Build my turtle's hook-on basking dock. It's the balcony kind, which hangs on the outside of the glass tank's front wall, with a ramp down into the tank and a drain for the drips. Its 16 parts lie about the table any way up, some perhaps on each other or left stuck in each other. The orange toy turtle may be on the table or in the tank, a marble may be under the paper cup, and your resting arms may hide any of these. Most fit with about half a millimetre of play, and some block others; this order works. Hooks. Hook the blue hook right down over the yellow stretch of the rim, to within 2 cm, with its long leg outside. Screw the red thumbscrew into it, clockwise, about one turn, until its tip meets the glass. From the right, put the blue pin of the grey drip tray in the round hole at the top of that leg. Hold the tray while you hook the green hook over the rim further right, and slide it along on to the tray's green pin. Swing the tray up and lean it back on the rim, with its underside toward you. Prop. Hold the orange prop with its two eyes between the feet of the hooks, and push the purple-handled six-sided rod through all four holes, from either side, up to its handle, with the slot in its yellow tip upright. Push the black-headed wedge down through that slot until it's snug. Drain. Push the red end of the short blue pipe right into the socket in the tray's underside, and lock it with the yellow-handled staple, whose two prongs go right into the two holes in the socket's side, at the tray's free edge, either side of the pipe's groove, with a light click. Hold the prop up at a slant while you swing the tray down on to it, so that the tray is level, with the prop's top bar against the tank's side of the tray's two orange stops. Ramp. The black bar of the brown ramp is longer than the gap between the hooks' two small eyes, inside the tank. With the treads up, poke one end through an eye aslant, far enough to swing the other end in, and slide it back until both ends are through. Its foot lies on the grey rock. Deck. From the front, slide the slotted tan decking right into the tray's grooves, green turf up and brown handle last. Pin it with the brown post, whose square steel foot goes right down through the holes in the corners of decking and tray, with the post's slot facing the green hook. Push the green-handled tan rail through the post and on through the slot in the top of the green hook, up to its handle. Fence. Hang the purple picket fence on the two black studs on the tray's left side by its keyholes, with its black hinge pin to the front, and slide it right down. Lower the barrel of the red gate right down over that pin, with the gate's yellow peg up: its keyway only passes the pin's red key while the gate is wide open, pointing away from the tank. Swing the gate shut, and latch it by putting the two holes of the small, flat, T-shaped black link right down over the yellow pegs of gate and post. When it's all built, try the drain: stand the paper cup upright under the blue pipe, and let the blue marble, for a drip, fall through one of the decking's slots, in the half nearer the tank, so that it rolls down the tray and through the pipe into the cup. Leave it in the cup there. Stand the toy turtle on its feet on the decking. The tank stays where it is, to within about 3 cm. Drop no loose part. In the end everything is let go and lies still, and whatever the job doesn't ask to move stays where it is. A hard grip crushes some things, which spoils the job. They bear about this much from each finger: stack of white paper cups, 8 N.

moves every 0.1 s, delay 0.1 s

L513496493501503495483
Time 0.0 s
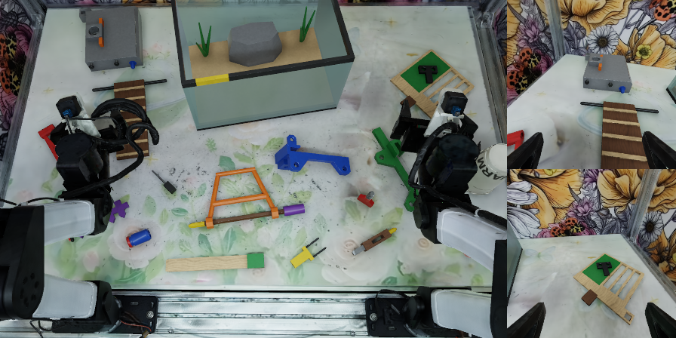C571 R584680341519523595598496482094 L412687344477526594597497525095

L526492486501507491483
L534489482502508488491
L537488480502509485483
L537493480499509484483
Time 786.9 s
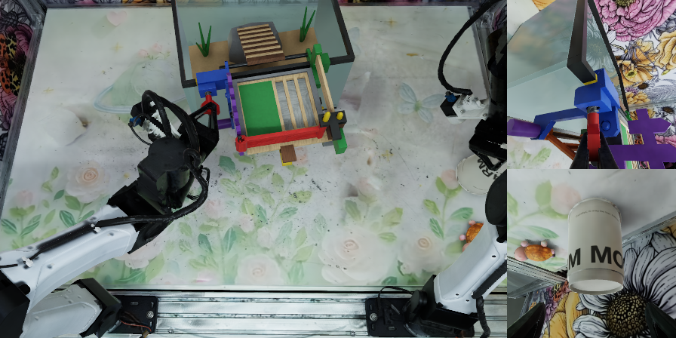C571 R615679316538587467565500576094 L477665333532522592544411506008

L500501501502500510492
L500501501502500509492
L500501501502501509492
L500501501502501508492
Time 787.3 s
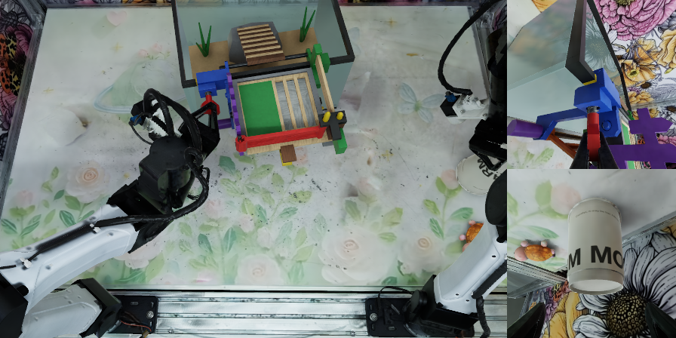C571 R615679316538587467565500576094 L477665333531523592547412506008

L500501501502501507492
L500501501501500505516
L500501501501500504516
L499501500500500501513
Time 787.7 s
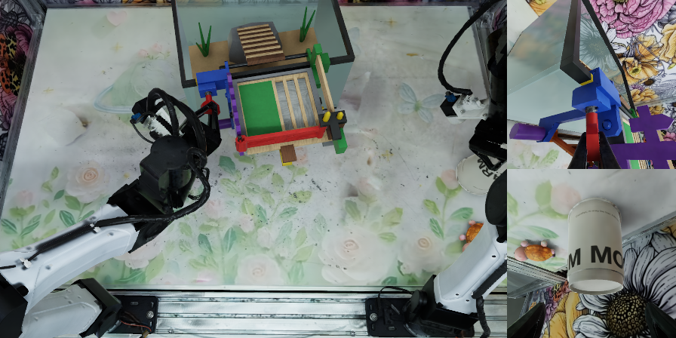C571 R615679316538587467565500576094 L477665334531523592555417502023

L499502499498499496500
L499501499498498493500
L499501499498498493500
L497499493498498493500
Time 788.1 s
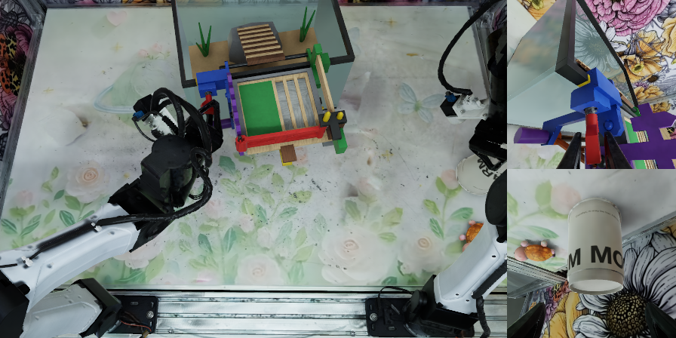C571 R615679316538587467565500576094 L477665334531523592556417502023

L496498486498499495500
L495498487499499496500
L495500485
L495504486
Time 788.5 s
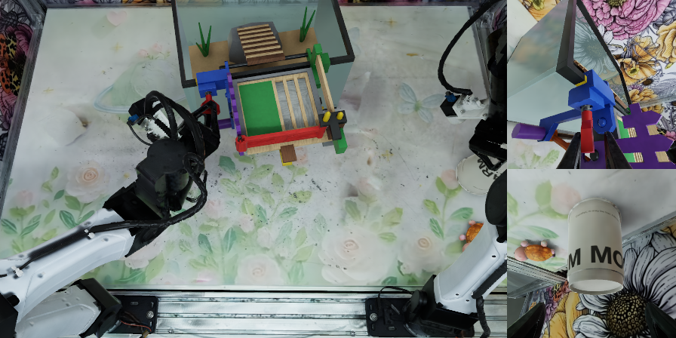C571 R615679316538587467565500576094 L476663332530521593552415502023

L495506485497500500500
L494504486
L495504487
L495506487
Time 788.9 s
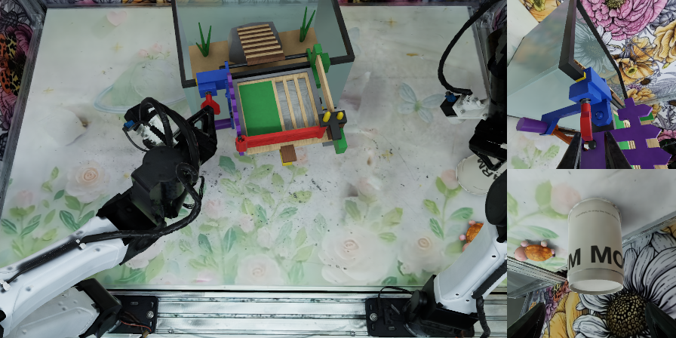C571 R615679316538587467565500576094 L475662328531521593552415502023

L496507487497499500500
L495507488
L496508491
L496508494
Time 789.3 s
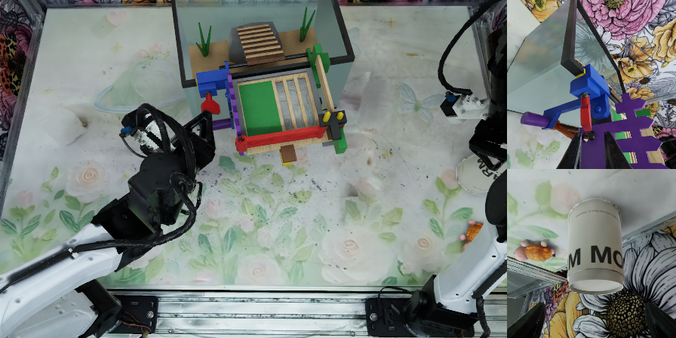C571 R615679316538587467565500576094 L474661326530522593553415503023

L497508496
L498508496
L498507496
L498507496
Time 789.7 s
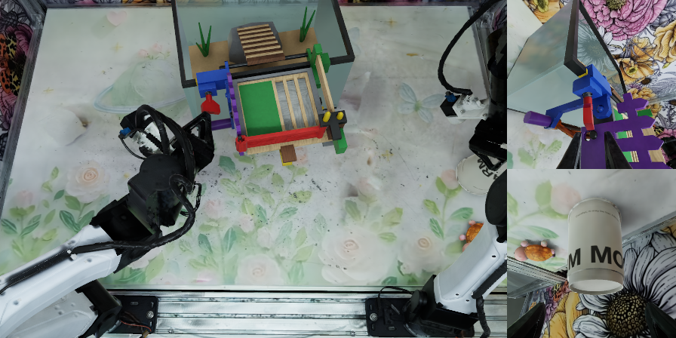C571 R615679316538587467565500576094 L474662325530522593553415504023

L499505496
L500503498
hold
hold
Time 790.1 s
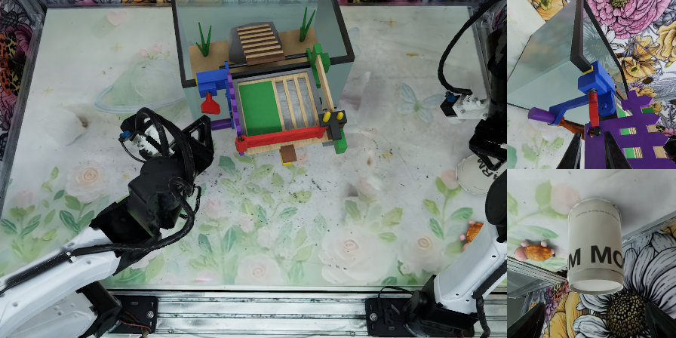C571 R615679316538587467565500576094 L474663325530524592552415505023

hold
hold
hold
R501511499 L494502497495501505517
R503523499 L489504494490501511517
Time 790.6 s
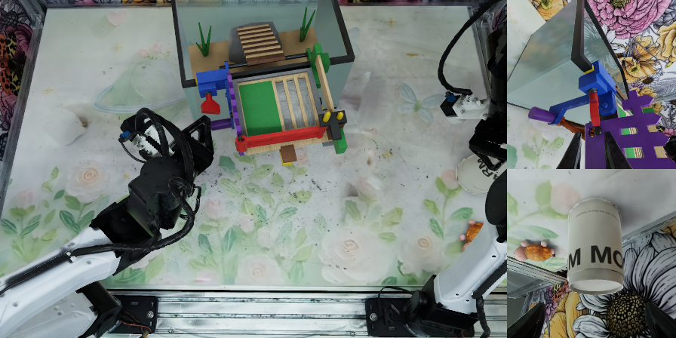C571 R615680316538587467565501576094 L473664324530525592553416506031

R504532499 L486505491486502515525
R506533502 L485503492484503517517
R507529504504500499500 L484508490481504518525
R508526505504500499500 L483513488478505519517
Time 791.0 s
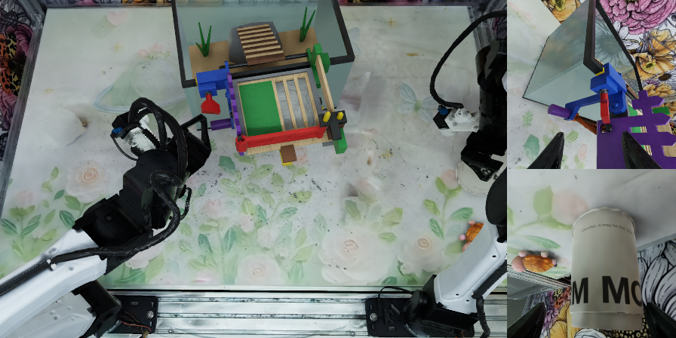C571 R615690313537586464566503575094 L468663322525539588564424516064

R508520505504499499500 L483515486477505519526
R508517505503499499500 L483514485476505518517
R506511504 L483515484475506517513
R505506504 L482517483474506516505
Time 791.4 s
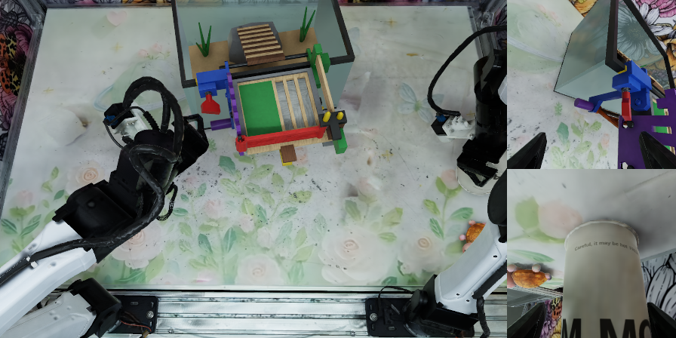C571 R616695313537587466566501575094 L463665320518559578575440528091

R504504504 L481517482473506514500
R503503502 L481516480473506513500
R503503501 L482514480473506511500
R503503500 L483513479472506510500
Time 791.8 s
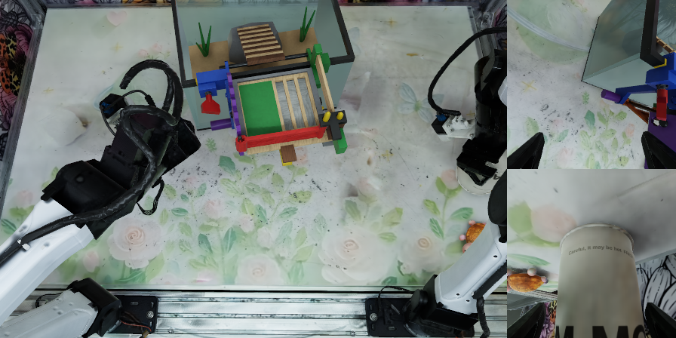C571 R617696314537587468566500575094 L457668317511578562582458538093

R502502500 L482512479472505508500
R501502500 L482512479471505507500
L482511477471505505500
L483510477471505504500
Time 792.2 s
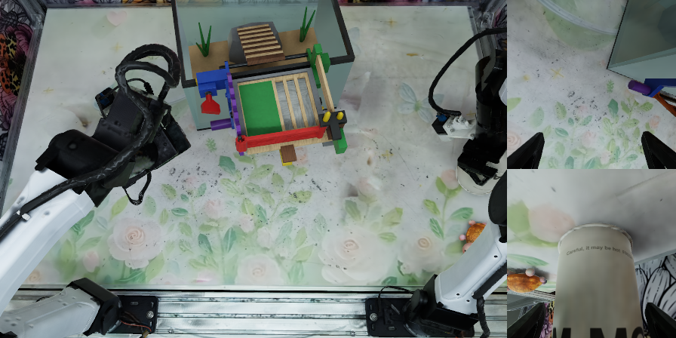C571 R617696314537587468565500576094 L451671315504591540586476545093

L489507480478504502500
L490505480479504501500
L491504481481504500500
L490502484481503500500
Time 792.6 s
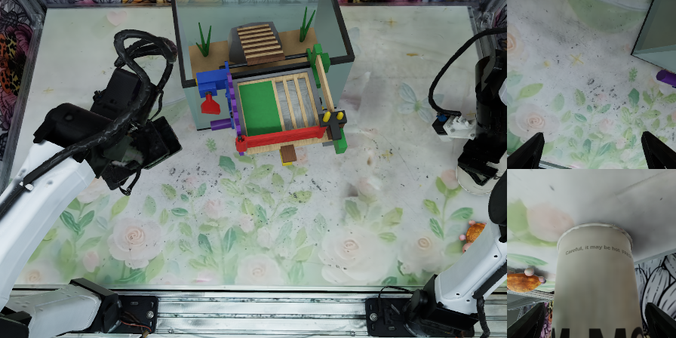C571 R617696314538587467565500576094 L447673311502597522587487547093

L494502487485502500500
L495501487486502499500
L495501487487502498500
L493500488486501498500
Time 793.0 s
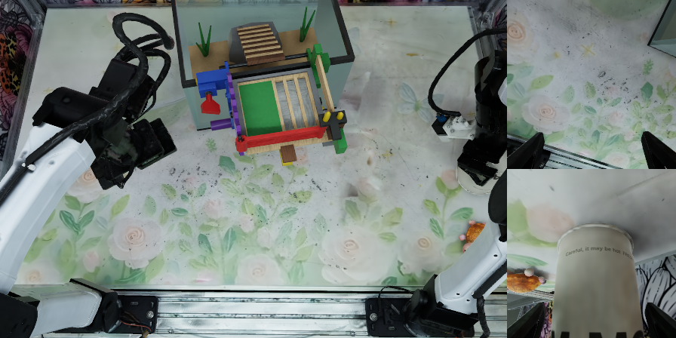C571 R617696314538587467565500576094 L444674309502599511587493548093

L493501488486501498500
L495500489486501498500
L497499490490501498500
L499498491492501499500
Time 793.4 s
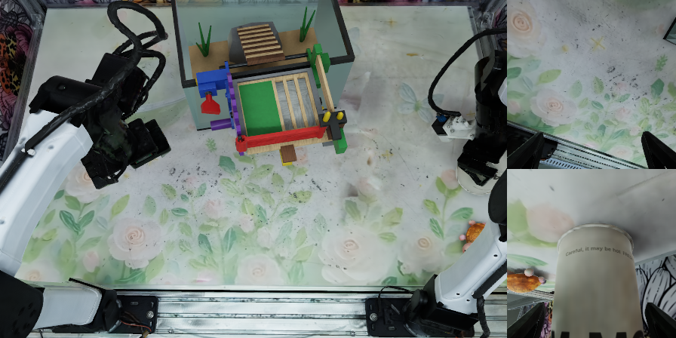C571 R617696314538587467565500576094 L442675308502600502587497549093

L500497492494501499500
L501497494495501499500
L501498495496501499500
L501498495496500499500
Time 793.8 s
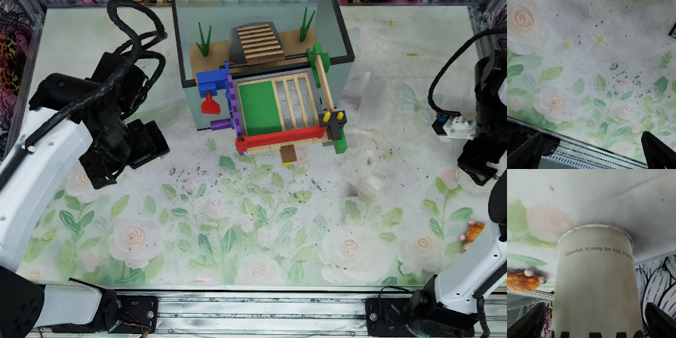C571 R617696314538587467565500576094 L442675307502600500588498548093

L500499495496500499500
L500499497
L500500498
hold
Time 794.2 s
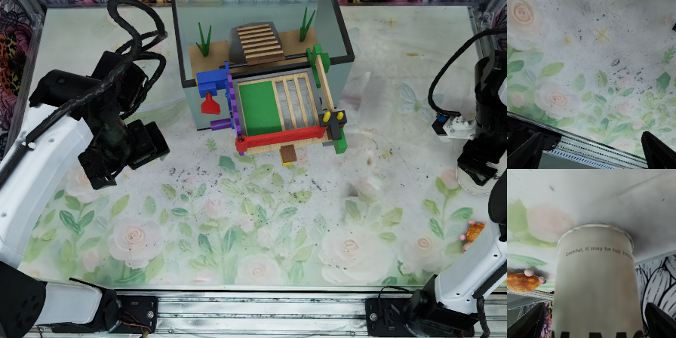C571 R617696314538587467565500576094 L442675306503600497588499548093

hold
hold
hold
R500500500500500500495
R500500500500500500495
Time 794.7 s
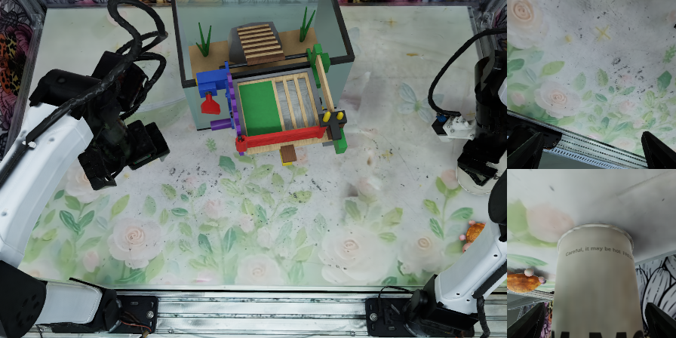C571 R617696314538587467565500576092 L442675306503600496588499548093

R500500500500500500495
R500500500500500500495
R500500500500500500495
R500500500500500500495
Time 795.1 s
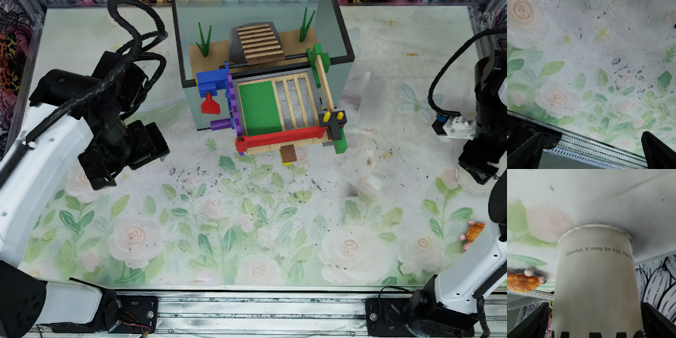C571 R617696314538587467565500576084 L442675306503600496588499548093

R500500500500500500495
R500500500500500500495
hold
hold
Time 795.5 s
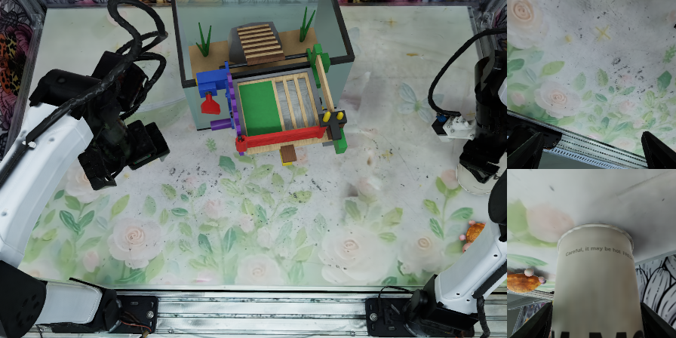C571 R617696314538587467565500576078 L442675306503600496588499548093

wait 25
R500498500
R500495500
R500495500
R500496500
R501496500
R501496501
R500496501
R500496501
R500496501
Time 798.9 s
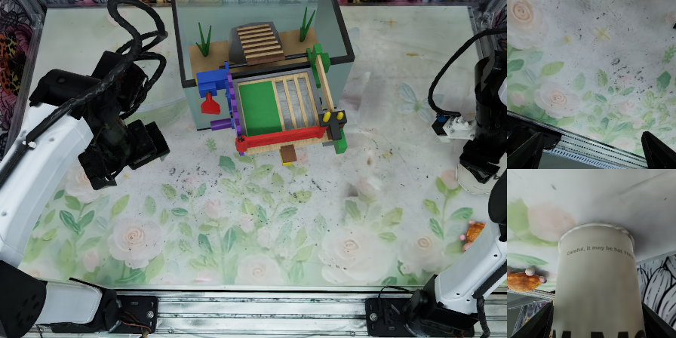C571 R617696313538586467565501576078 L442675306503600497588499548093

R501497501
R500497501
R500498500
hold
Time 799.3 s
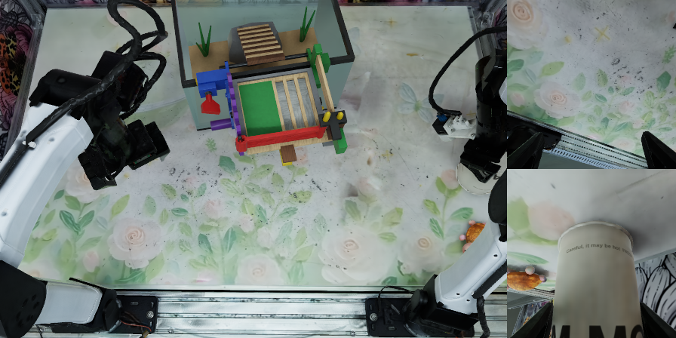C571 R617696314538587467565501576078 L442675306503600497588499548093

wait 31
R500500500500500500495
R500500500500500500495
hold
hold
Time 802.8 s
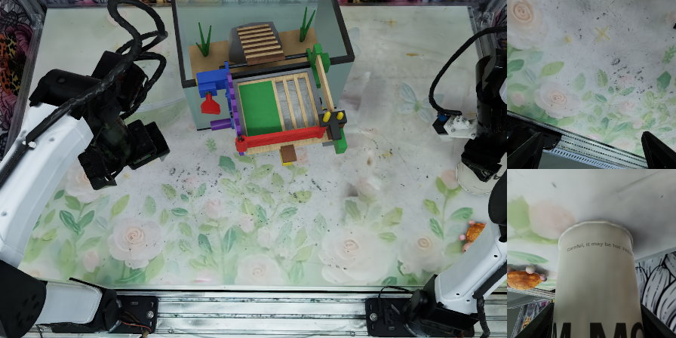C571 R617695314538587467565500576074 L442675306503600497588499548093

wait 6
R500500500500500500505
R500500500500500500505
hold
hold
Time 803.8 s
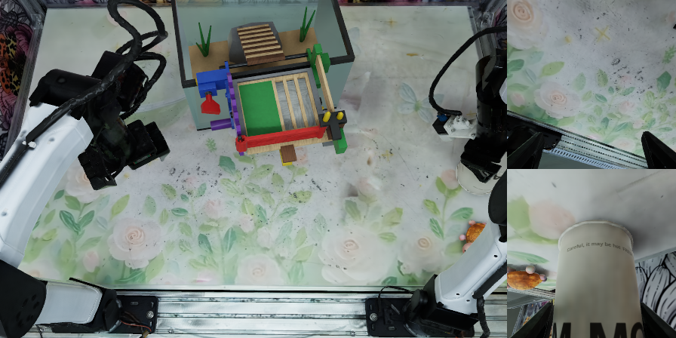C571 R617695314538587467565500576078 L442675306503600496588499548093

hold
hold
R500500500500500500495
R500500500500500500495
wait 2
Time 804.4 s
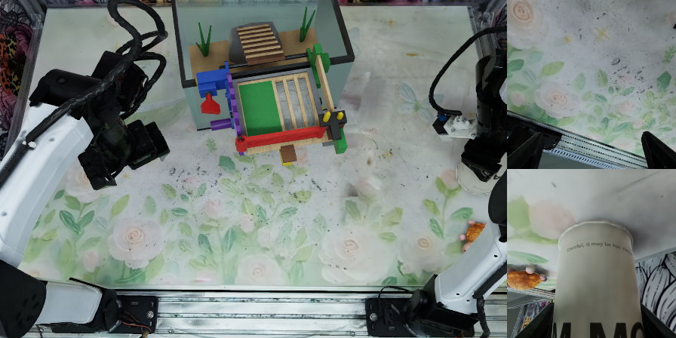C571 R617695314538587467565500576074 L442675306503600496588499548093

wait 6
R500494500
R500488500
R500482500
R501478501
R501482502
